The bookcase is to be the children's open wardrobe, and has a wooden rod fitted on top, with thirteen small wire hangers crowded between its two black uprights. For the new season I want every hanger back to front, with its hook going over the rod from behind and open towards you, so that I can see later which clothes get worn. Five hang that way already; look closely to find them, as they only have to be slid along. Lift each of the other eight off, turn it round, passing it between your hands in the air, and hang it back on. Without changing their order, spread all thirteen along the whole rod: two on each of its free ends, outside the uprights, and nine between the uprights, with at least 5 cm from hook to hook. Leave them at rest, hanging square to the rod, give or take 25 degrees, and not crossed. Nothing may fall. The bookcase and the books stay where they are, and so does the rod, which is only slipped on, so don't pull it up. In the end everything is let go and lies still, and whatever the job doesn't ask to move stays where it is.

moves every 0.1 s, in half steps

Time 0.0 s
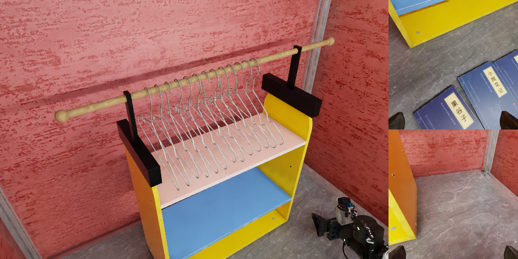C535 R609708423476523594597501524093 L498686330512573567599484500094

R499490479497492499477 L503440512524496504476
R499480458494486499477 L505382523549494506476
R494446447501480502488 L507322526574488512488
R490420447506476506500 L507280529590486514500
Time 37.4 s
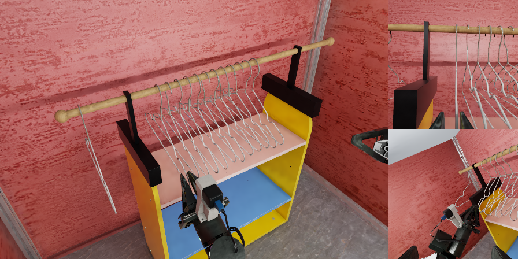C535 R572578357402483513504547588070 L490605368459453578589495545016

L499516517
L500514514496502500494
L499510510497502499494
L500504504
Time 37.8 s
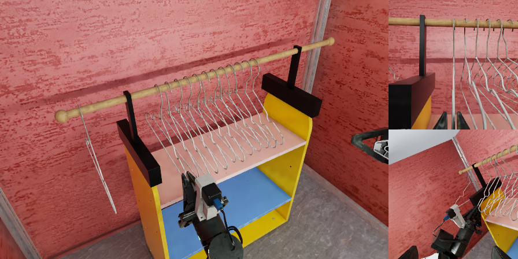C535 R572578357402483513504547588070 L490607370460454579590496544010

hold
hold
hold
L500500500500500500490
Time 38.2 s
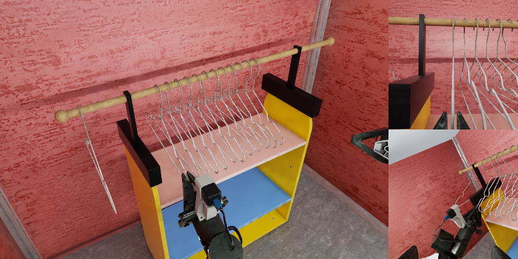C535 R572578357402483513504547588070 L490607371460455579590496543006

L500500500500500500490
hold
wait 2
L501476494
L504450488500498500499
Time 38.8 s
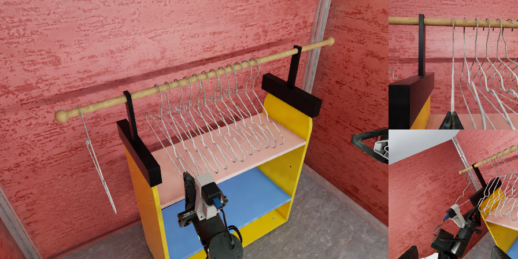C535 R572578357402483513504547588070 L490606371460455580590496543002

L510428467
L516420447503496501499
L521430422
L526430400498494501499
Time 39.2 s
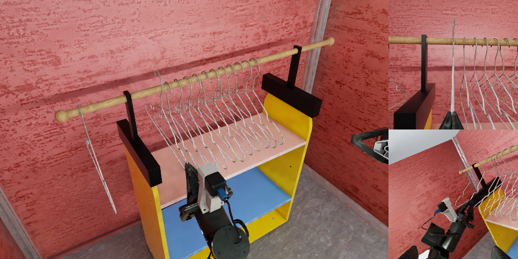C535 R572578357402483513504547588070 L493596365460455580590496543002

L531432375498496501499
L532436361498498501499
L530450355496514500499
L522464357494526502499
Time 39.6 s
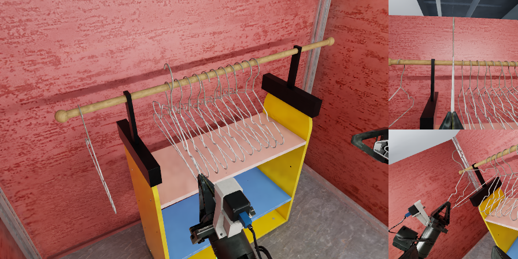C535 R572578357402483513504547588070 L498585343464454581592496539002

L513484373489536502499
L515500390488546503499
L517502420490538518499
L530498443495532532499
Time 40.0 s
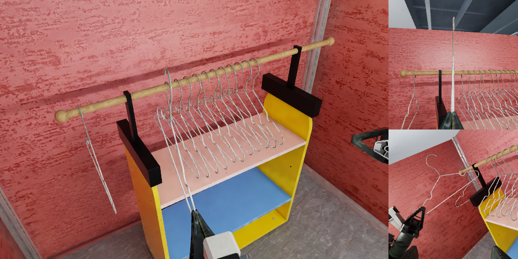C535 R572578357402483513504547588070 L496579320476451584596500528002

L545496481504522557499
L550496508507510577499
L560504526512504597499
L564502533518498612499
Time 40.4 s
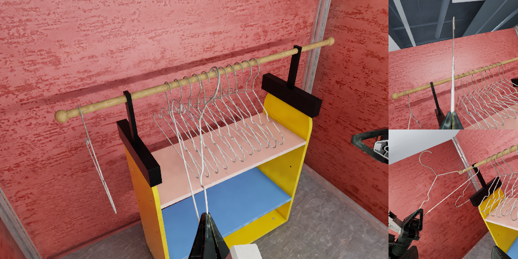C535 R572578357402483513504547588070 L501580321498446584592533523002

L565498527521496617499
L565494520522494619499
L565494513521494617499
L563496509520494616499
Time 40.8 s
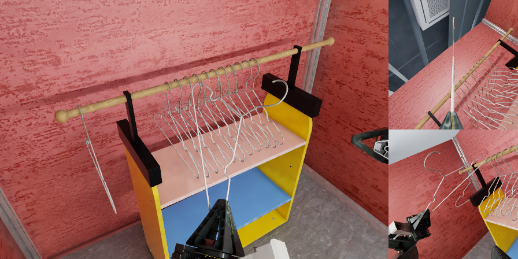C535 R572578357402483513504547588070 L508581328526450582561575526002

L563500512518496612499
L557510518515498612499
L551522524511498605499
L546528527508496597499
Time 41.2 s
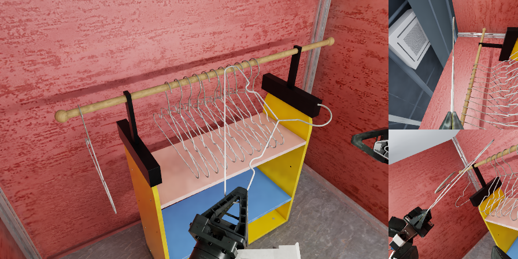C535 R572578357402483513504547588070 L516581332550465579515594532002

L535514513509496570499
L530494495510498546499
L518496491506500525499
L509502496502498511499
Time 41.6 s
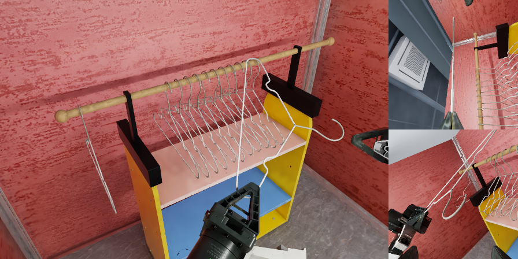C535 R572578357402483513504547588070 L520579332558473577491592538002

L503510505
L499512510
L498508508
L497506507
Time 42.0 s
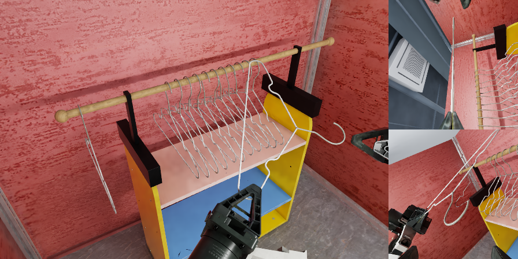C535 R572578357402483513504547588070 L520580332558475577490592538002

L497504507
L496502505
L494502506
L493502504
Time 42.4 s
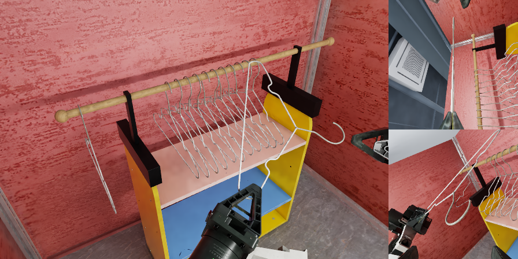C535 R572578357402483513504547588070 L520580332558475578490592537002

L495502503
hold
hold
hold
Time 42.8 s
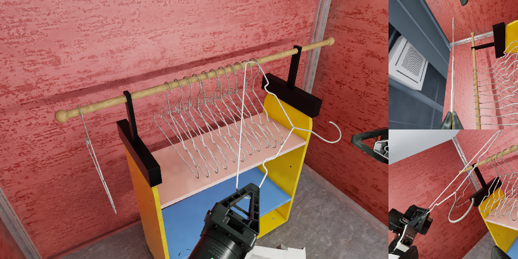C535 R572578357402483513504547588070 L520580333557475578490592537002

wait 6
R489494505451492508500
R477488508401484516500
R468484509375480521500
R469476508370480524500
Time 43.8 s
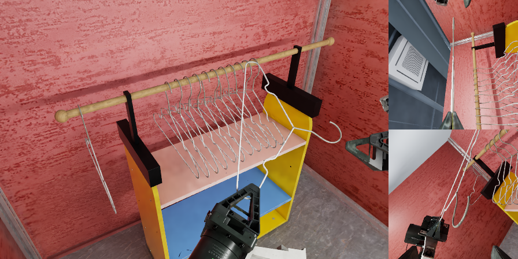C535 R568578357402483512494578563070 L520580333557475578490592537002

R462478510411488517500
R455480512450496511500
R451474508483502506500
R446472509499504503500
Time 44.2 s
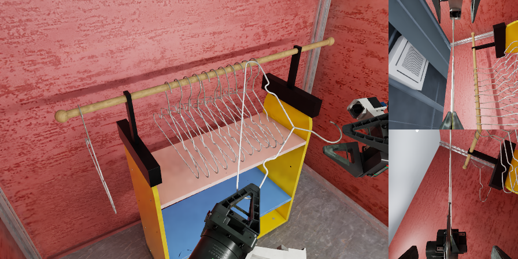C535 R558577358402484512490592538070 L520580332557475578490592537002

R449476506504504502466
R457486507502504499466
R481498503501502497483
R498500501499502498500
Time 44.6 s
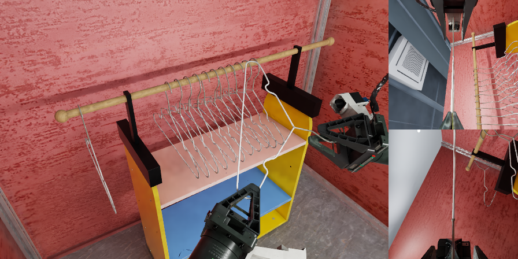C535 R550575359402483512489592538036 L520580332557475578490592537002

R509502499499502498464
R509500499500502500464
R509500499500502500486
R509504499
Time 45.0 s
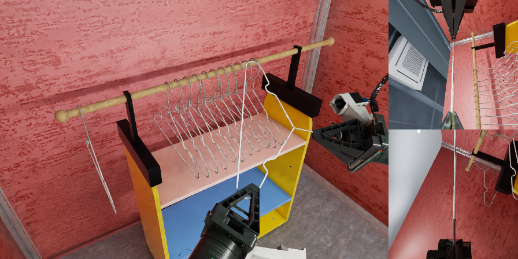C535 R550575359402483513489592538002 L520580333557475578490592537002

R509502499
R509502499
R507500500 L502498499500500500540
R506500498 L502498499500500500540
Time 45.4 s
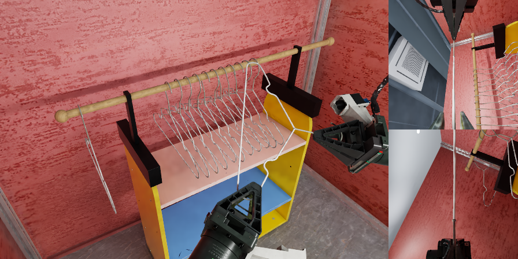C535 R550576359402483513489592537002 L520580332557475578490592537028

R506498498 L500498500500500500527
R503496498
R502496499
R502496499
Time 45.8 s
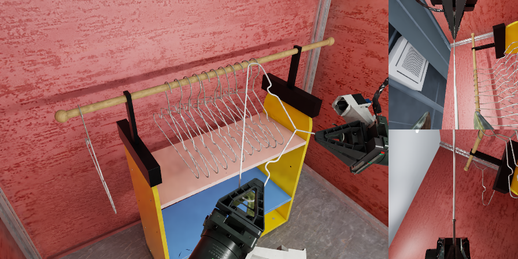C535 R551576358402484513490592538002 L520580332557475578490592537043

hold
R500496500
R534504494512500500499 L488508470500504500527
R569514489524500496499 L474518441500510500527
